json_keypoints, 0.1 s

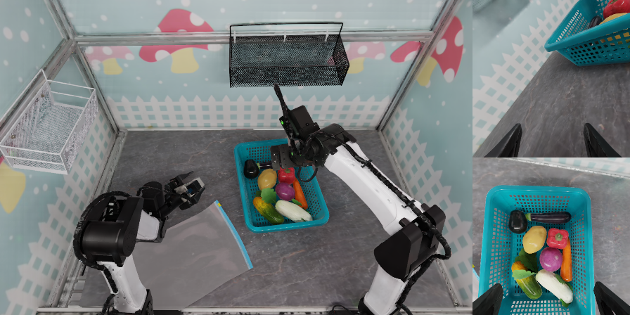R 396 -111 241, 53 5 -85, 14 -99 2, 93. L 411 190 93, 78 -59 -21, -58 -55 -60, 64. Camera -121 48 887, 63 0 -78, 0 -100 0
{"right": {"points": [332.1, -117.7, 342.2, 387.8, -55.5, 239.1, 403.3, -167.3, 241.9]}, "left": {"points": [317.3, 260.4, 118.2, 386.7, 166.4, 68.2, 435.2, 212.8, 118.6]}}

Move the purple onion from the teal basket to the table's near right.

{"right": {"points": [328.4, -110.7, 344.2, 373.4, -48.9, 235.8, 388.2, -160.9, 237.0]}, "left": {"points": [329.3, 246.9, 122.6, 390.3, 145.5, 78.6, 431.7, 174.8, 138.6]}}
